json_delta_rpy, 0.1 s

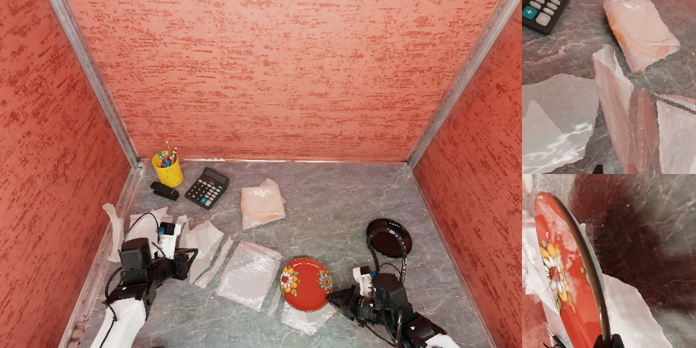R 183 -144 49, 42 68 -60, -29 -53 -80, 5. L 289 250 112, 68 -51 -52, -32 -85 41, 15. Camera -64 66 870, 65 -1 -76, 0 -100 2

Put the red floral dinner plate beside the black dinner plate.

{"right": {"position": {"x": 6.1, "y": -8.4, "z": 4.4}, "rotation": {"roll": -0.1, "pitch": 0.3, "yaw": -2.1}, "grip": 0.00}, "left": {"position": {"x": -7.5, "y": 6.4, "z": 4.6}, "rotation": {"roll": 1.6, "pitch": -0.6, "yaw": 1.8}, "grip": 0.00}}
